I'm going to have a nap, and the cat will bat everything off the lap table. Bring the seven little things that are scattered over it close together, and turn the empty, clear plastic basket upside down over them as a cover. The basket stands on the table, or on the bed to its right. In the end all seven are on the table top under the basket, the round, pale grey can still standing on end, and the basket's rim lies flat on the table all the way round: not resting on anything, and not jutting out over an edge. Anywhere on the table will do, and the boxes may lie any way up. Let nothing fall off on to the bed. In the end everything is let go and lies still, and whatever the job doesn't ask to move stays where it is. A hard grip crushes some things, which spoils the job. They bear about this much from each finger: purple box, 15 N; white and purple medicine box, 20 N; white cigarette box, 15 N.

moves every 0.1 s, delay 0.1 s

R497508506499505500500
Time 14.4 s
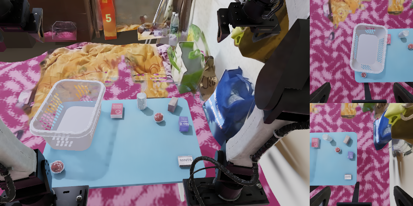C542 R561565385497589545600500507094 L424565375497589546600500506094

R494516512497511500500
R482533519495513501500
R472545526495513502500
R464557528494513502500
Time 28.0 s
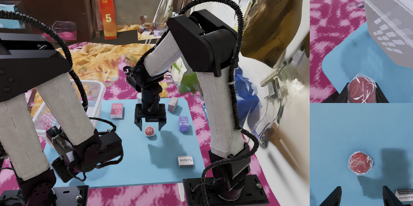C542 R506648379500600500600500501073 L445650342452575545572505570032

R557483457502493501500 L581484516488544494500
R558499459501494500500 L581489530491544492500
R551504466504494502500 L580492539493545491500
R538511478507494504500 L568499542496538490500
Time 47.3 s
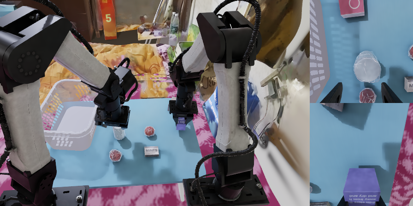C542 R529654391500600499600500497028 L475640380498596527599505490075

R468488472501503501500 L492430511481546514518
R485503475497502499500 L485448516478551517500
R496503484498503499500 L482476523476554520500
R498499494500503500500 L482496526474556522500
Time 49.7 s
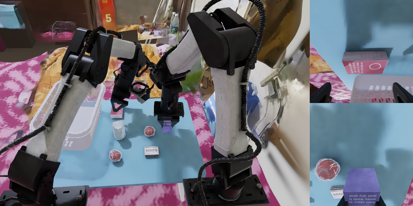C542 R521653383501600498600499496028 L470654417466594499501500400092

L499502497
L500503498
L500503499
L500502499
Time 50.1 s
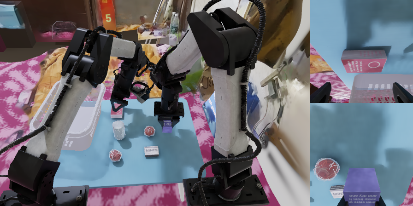C542 R521653383501600498600499496028 L470654416466594498501499400092

hold
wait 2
R500507503502496501500 L499507502502498499500
R501514505504491502500 L497515504504497498500
R501519505504493502500 L496520502503497498500
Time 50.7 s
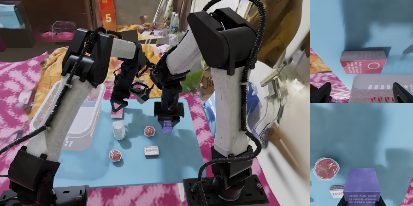C542 R522654382501600498600499498028 L470655416466594498501499400092

R499522508504496502500 L495522501503497498500
R498521510503498502500 L496519503503497498500
R499524507 L497519503502498499500
R501524504 L499517503
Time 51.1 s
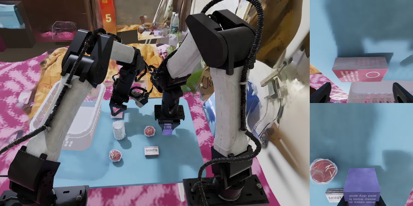C542 R521657383500600500600500501028 L468660415466594498503498400092

R501522503 L500516502
R501520504500499500500 L500513503
R501518504 L500511503
R502518502 L499511501
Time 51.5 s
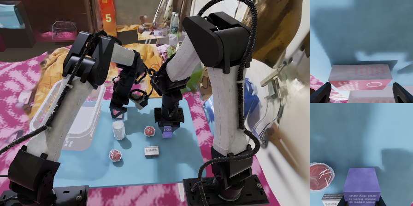C542 R521660382500600500600500501028 L468662415466594498503498400092

R502516501499499499500 L499511500501499499500
R502515501499499499517 L499510500501499499495
R503514501499499499517 L499508501501499499495
R502513502500500500510 L500507502501499499495
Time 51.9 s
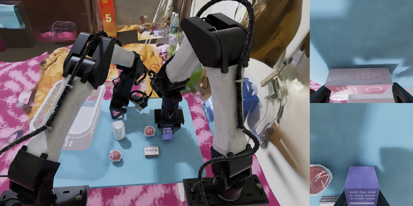C542 R522661382500600499600500501044 L468663414465594497503498400088

R502512503 L500506502501499499495
R502512502 L500506502502499499495
R502512502 L500504503502499499495
R501510502 L500502502502499499495
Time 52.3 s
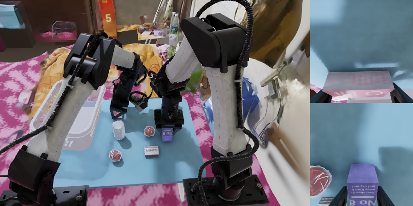C542 R521662382500600499600500502044 L468665414466594497503498400082

R502507501 L500501501501499499495
R501503502 L500500500500499499495
R501501502 L499500499500499499495
L499500498499500500495
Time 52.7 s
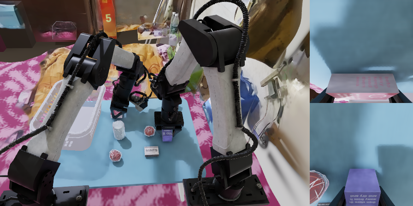C542 R522664383500600499600500502044 L468665416466594499504500400073

L499500497499500500495
L499500497498500500495
L500500497498500500495
L500500497498500500495
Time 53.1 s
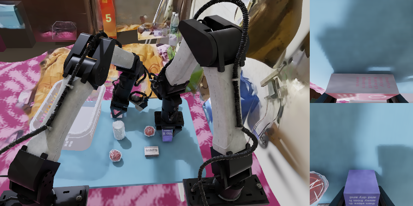C542 R522664383500600499600500502044 L468665416466594499504500400067

L500500497498500499495
L501500497498500500495
L501500497499500500495
L501500497499500500495
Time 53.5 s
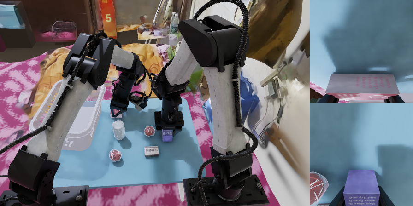C542 R522664383500600499600500502044 L468665416466594499504500400062

L500500497499500500495
L500500497499500500495
L500500497499500500509
R502488495496500498500 L500500497
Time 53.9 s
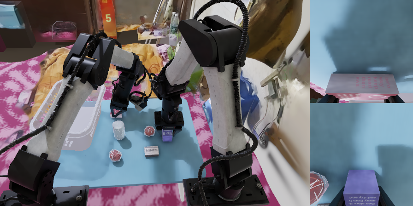C542 R522664383500600499600500502044 L468665416466594499504500400062

R504476491493501496500 L500500498
R507457501492506496500 L500500498
R507440514495511497500 L500500498
R509437540499517499508 L500500498
